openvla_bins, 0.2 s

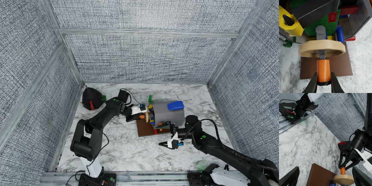R 108 232 729, -98 14 16, -16 -98 -12, 91. L -1 155 872, 68 41 61, 6 80 -60, 23. Camera 900, 3 -63 -78

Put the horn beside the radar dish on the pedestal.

128 128 128 128 128 128 253 129 128 129 128 128 128 0
